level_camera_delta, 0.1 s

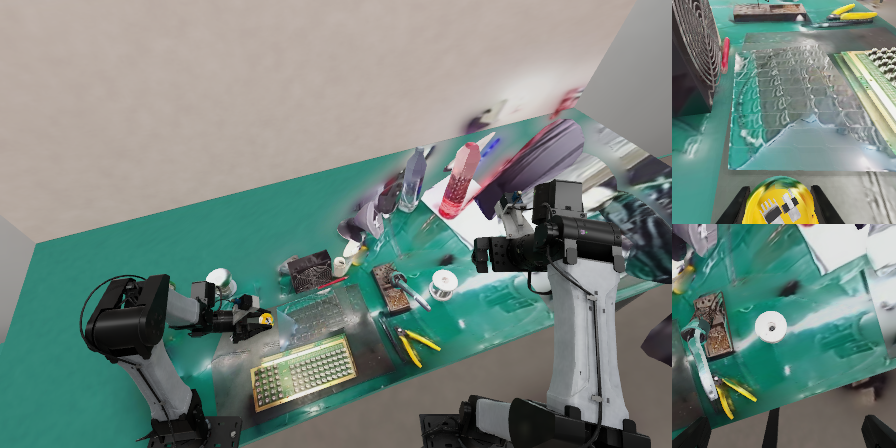R 324 559 376, 0 87 48, 100 0 1, 95. L -216 855 375, 90 40 20, 21 0 -98, 39. Camera 876, -2 76 65, 100 2 0

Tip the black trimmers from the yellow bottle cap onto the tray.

L500500497496500500496
